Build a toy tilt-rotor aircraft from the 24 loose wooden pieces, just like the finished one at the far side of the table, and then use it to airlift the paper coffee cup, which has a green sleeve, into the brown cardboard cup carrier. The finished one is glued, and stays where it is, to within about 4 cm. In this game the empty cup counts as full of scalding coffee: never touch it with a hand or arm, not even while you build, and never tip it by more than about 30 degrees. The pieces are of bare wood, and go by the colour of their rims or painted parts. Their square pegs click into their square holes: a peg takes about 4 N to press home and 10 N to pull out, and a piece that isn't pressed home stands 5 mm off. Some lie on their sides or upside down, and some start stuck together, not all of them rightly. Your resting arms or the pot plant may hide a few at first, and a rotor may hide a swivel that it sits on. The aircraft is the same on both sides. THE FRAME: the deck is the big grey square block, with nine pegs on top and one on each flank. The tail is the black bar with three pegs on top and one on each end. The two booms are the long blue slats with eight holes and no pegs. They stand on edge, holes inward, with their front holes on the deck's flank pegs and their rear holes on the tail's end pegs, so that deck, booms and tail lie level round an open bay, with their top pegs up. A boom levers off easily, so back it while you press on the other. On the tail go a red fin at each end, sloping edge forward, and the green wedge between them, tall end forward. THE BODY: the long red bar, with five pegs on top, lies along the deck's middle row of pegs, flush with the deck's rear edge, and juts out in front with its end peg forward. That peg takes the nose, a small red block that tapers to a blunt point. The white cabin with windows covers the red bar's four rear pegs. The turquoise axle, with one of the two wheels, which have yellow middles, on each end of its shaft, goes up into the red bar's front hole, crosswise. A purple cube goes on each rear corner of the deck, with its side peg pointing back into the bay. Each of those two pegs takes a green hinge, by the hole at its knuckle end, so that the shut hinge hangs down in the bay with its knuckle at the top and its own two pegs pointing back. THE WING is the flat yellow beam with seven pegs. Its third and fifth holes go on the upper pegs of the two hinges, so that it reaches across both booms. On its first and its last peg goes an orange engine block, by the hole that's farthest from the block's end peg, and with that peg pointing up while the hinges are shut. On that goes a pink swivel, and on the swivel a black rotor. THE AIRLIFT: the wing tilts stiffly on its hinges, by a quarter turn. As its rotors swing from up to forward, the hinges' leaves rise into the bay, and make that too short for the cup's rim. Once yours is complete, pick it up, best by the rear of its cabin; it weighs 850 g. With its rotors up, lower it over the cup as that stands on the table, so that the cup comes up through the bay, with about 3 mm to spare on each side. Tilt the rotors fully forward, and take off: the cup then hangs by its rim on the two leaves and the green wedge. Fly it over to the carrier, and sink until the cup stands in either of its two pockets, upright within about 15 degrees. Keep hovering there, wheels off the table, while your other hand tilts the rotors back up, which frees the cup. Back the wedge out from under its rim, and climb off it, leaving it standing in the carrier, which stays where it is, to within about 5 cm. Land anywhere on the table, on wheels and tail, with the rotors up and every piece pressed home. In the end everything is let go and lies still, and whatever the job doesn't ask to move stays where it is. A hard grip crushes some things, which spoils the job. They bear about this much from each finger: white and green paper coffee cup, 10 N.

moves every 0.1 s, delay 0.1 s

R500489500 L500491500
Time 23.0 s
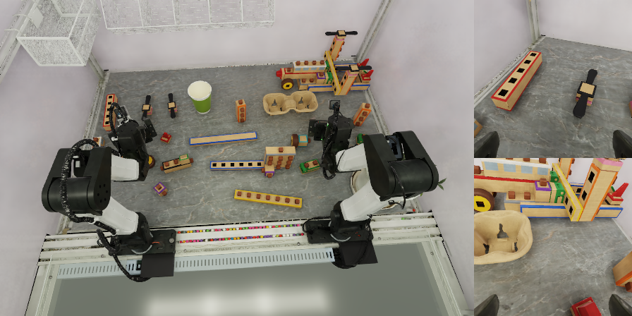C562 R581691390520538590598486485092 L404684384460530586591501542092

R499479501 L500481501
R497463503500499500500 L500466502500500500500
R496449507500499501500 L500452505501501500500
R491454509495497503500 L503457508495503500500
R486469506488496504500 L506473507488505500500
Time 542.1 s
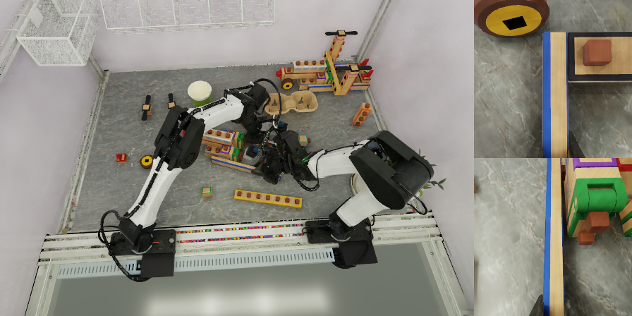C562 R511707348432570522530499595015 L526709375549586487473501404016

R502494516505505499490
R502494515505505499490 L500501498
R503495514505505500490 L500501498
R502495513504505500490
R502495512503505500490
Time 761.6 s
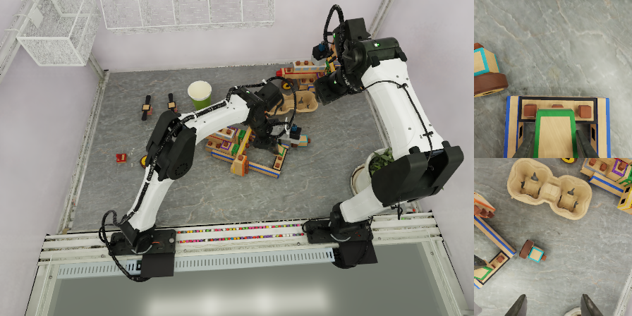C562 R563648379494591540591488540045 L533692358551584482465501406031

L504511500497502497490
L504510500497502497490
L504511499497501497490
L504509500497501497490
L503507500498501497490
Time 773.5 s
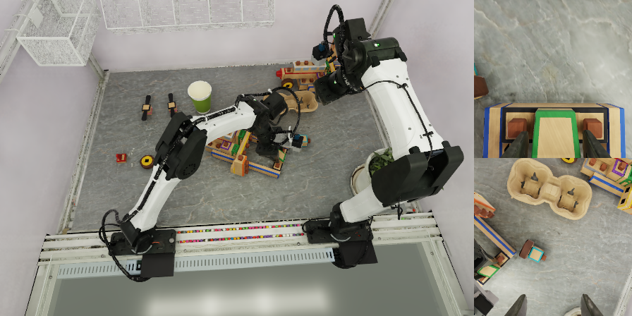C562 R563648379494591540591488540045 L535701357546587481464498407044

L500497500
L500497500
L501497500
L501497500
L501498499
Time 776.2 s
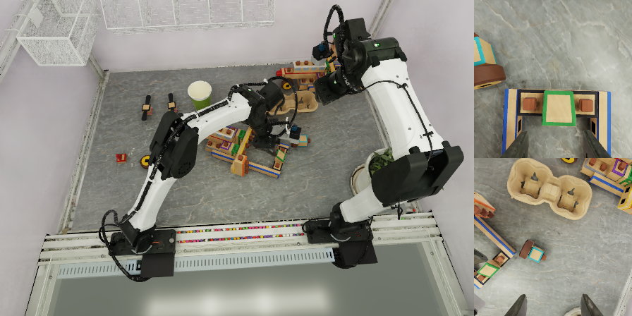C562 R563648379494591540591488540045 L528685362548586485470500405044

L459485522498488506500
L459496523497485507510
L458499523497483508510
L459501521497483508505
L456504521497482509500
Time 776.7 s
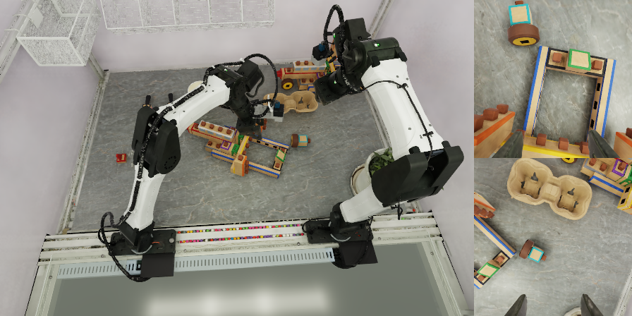C562 R563648379494591540591488540045 L514678372548587492488497401053

L454507520497482509500
L457509518497483509500
L455509518497482509500
L454509518497481509500
L456510515497482509500
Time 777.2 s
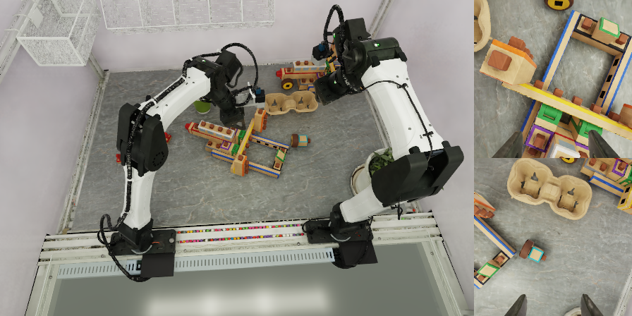C562 R563648379494591540591488540045 L499677379544590500511495401053

L454510514497481509500
L453511513497481509500
L456511511497482508500
L454511512498481508500
L452512511498481508500
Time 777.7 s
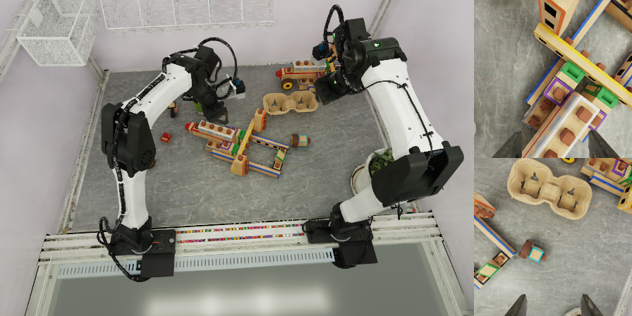C562 R563648379494591540591488540045 L485676383540592506531493405053

L457511510498483507500
L456511510499482507500
L454512509499480507500
L458513507498482507500
L455512508499481507500
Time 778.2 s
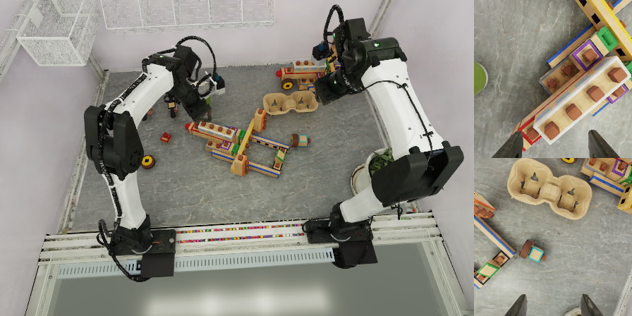C562 R563648379494591540591488540045 L468677385533594512554492416053

L453513507499480507500
L457515503499482507500
L455515503499481507500
L455516502499481507500
L459516501499483506500
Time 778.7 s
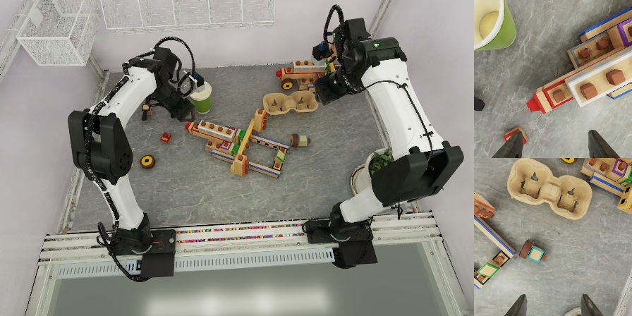C562 R563648379494591540591488540045 L452678385526595517572493431053

L456518500499481507500
L455520498499480507500
L460520497499482506500
L460523497499483506500
L464524497500484506500
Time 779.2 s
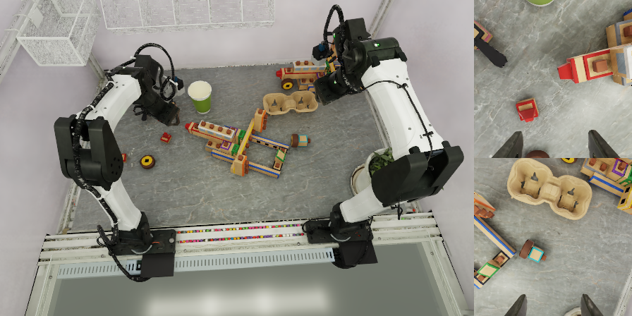C562 R563648379494591540591488540045 L439682383519596520585494448053

L467525496500485506500
L470522497500487506500
L477517500500491505500
L482518502500493505500
L486520501500495504500
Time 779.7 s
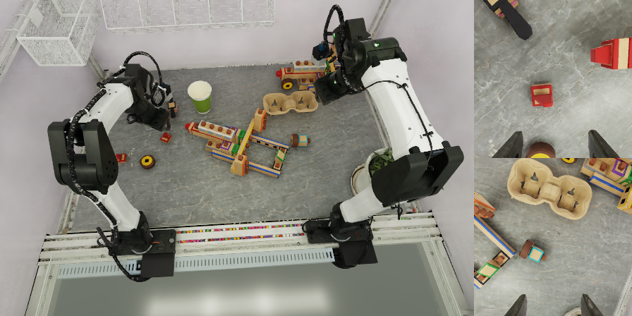C562 R563648379494591540591488540045 L432687381515596523591496459053

L488522500499496504500
L488522500499496504500
L488521501499496505500
L488522500498496505500
L488523499498496505500
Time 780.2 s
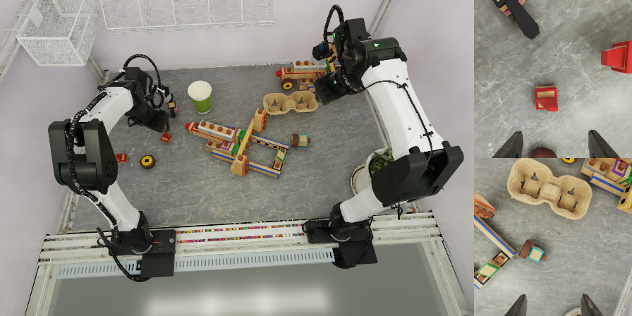C562 R563648379494591540591488540045 L431689382514596524592496461053

L489522499498497504500
L489521498497497504500
L489519498497497504500
L490518498497498504500
L490518497497498504500
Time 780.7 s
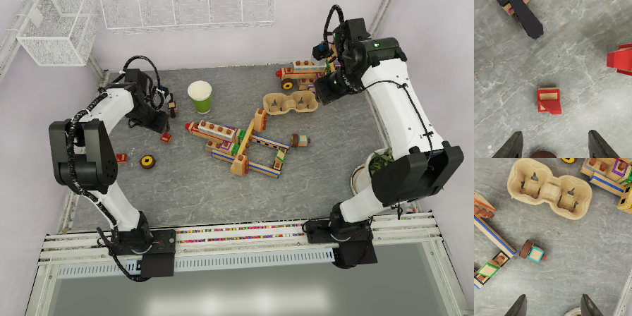C562 R563648379494591540591488540045 L431690382514596525592497462053

L491519497496498504500
L492517497496498504500
L495513499497499503500
L497508498
L499503499
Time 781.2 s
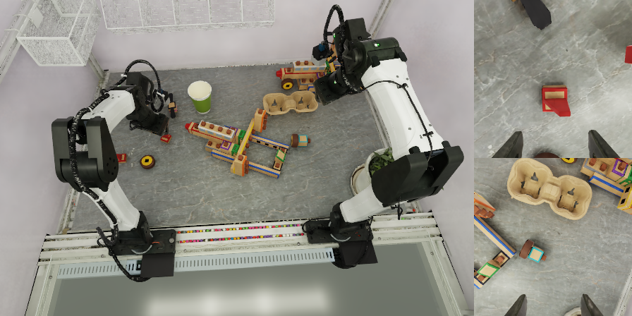C562 R563648379494591540591488540045 L428695381510597522593499463053

hold
hold
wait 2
L500504497500499498500
L499508495500498497500
L501509496
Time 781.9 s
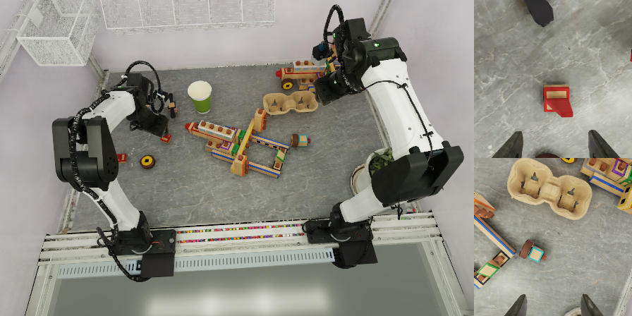C562 R563648379494591540591488540045 L428697380509597521593499465053

L504504500
L506504505502501498500
L507508506
L507515505
L508519505
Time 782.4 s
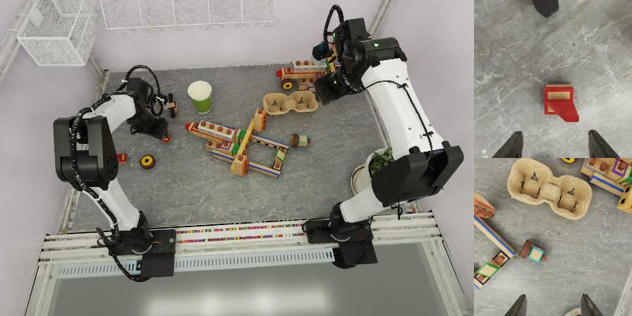C562 R563648379494591540591488540045 L427701381510597522594498466053

L508519505
L508516507
L507511506
L507509506
L508508505
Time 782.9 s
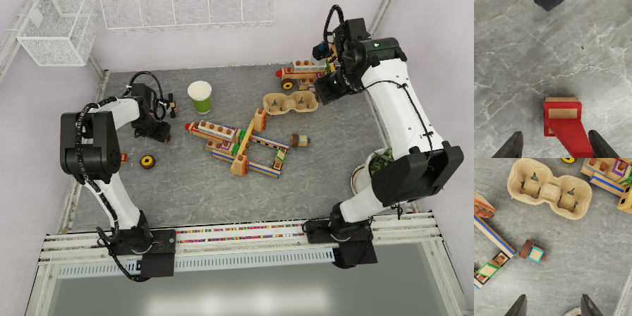C562 R563648379494591540591488540045 L427707382510597522594498466053

L508509504
L508509503
L508507502
L508506502
L509506502
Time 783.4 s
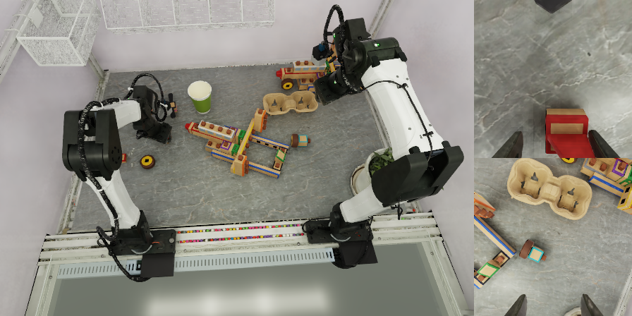C562 R563648379494591540591488540045 L427710383510597522594498466053

L509505501
L508503500
L507501500
L507501500
L507501500
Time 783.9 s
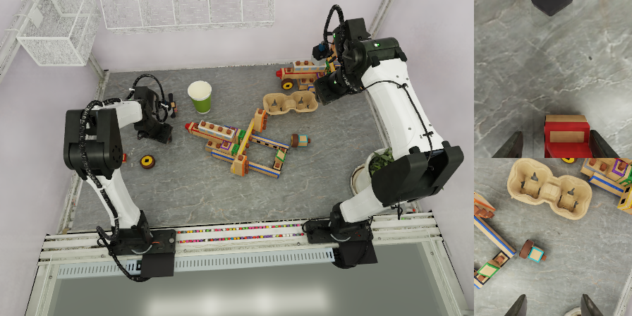C562 R563648379494591540591488540045 L428711384510597523594498466053

L507501499
L507501499
L505501499
L503500500
hold
hold
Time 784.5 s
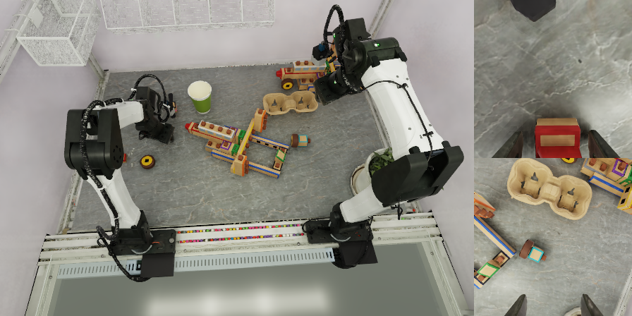C562 R563648379494591540591488540045 L429711384511597522594497465053

L500500500500500500460
L500500500500500500460
L500500500500500500466
L500500500500500500470
L500500500500500500470
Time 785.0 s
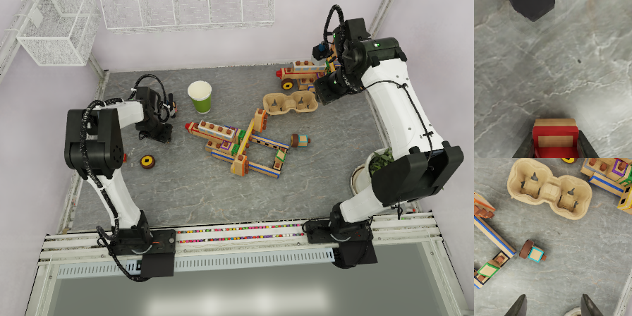C562 R563648379494591540591488540045 L429711384511597522594497465031

L500500500500500500470
L498496491
L496492482
L495486468
L495481457
L496478460
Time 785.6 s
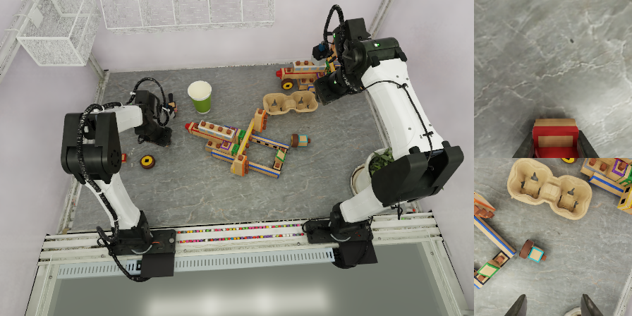C562 R563648379494591540591488540045 L430709374511597521594497465031

L501467465
L506460466
L518452481499500500490
L529447497
L540449511496500501490
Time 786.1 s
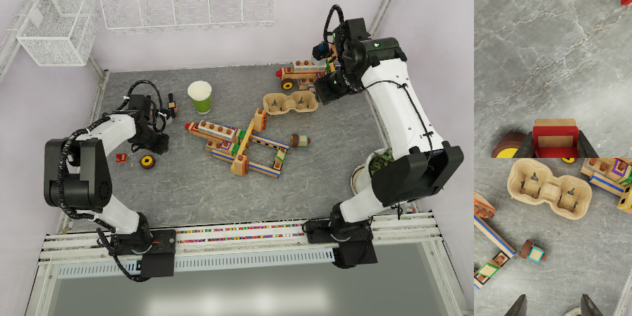C562 R563648379494591540591488540045 L435696367513597522593496463031

L544452515497498502490
L541468507495497503490
L535480500494496504490
L531484499494495505490
L516488500496495504490
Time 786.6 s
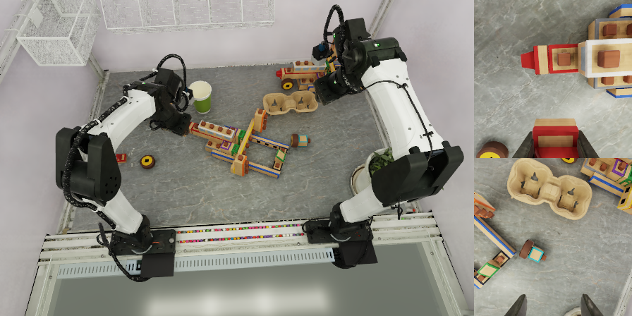C562 R563648379494591540591488540045 L455683374514597520592495460031

L519488501498495504490
L523489499499496504490
L532487503500496504490
L539489501500498503490
L537490499500497503490
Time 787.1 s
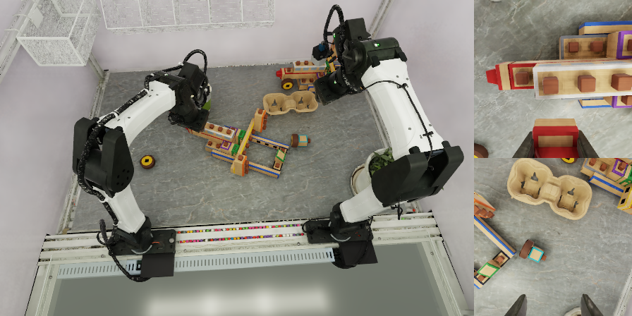C562 R563648379494591540591488540045 L470681375513598518592495460031

L535492498500496503490
L534493496500496503490
L535494494501496503490
L535495493501496504490
L521494496501496504490
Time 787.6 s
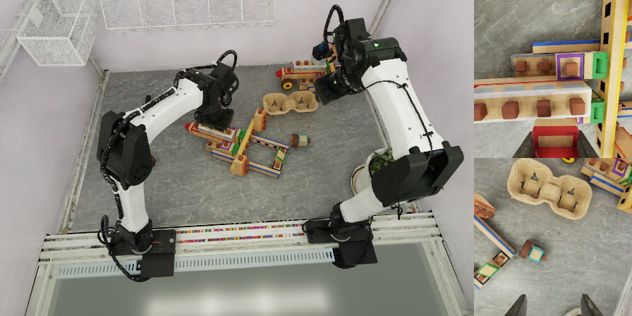C562 R563648379494591540591488540045 L490681372512598516591496460031

L520495495502496503490
L521496492502496503490
L529497491503496503490
L535499487503498503490
L535501484502498503490
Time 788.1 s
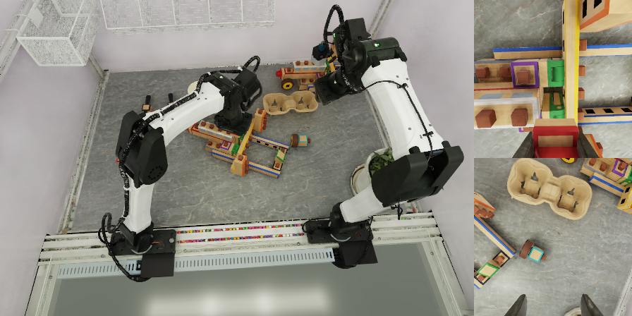C562 R563648379494591540591488540045 L504682368511598517592497460031

L531501484502497503490
L517498492503496503490
L516499491503496502490
L518501489503496502490
L526503486504497502490
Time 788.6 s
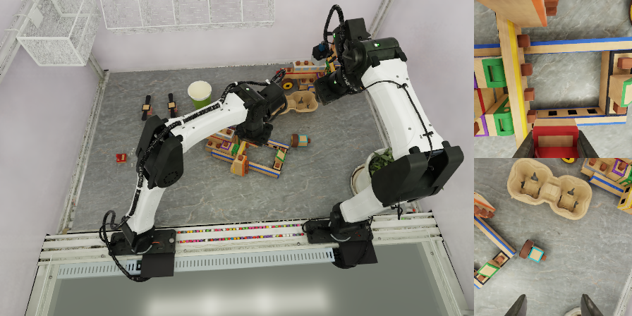C562 R563648379494591540591488540045 L516685361510598517592497461031

L530508480504498502490
L528511478504498502490
L523510482504497501490
L517505493505496500490
L515502498505496499490
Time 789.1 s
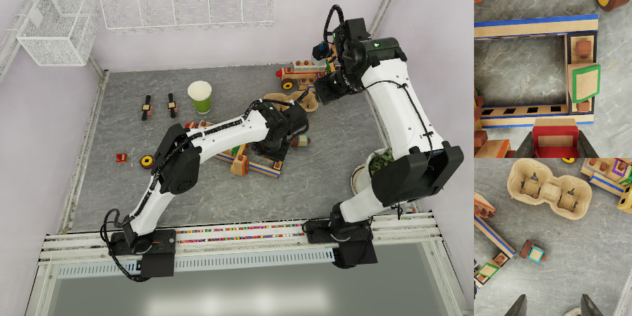C562 R563648379494591540591488540045 L527692350508598516591499460031

L513501500505496499490
L512502500505497499490
L511503499505498499490
L509501500505498500490
L505499503505498500490
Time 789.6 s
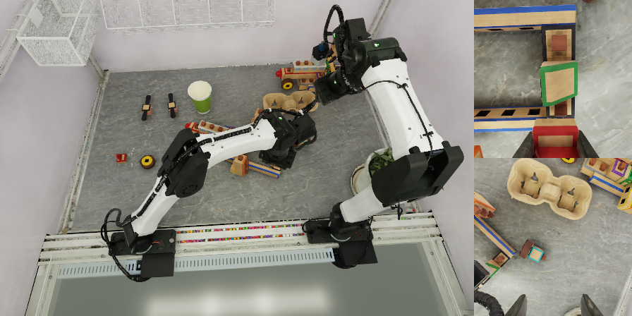C562 R563648379494591540591488540045 L531695348509598518592498461031

L502501505504498501490
L501502506504499500490
L500504506504499501490
L499507505504499501490
L497507504503499502490
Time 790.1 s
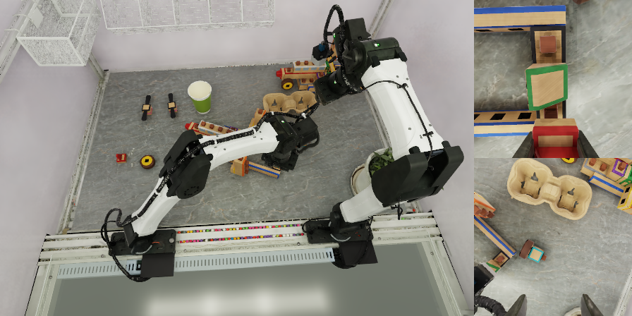C562 R563648379494591540591488540045 L533697348510598519592498461031

L496506504503499502490
L497502505503499502490
L497501505503499502490
L497500505503499502490
L496500505503499502490
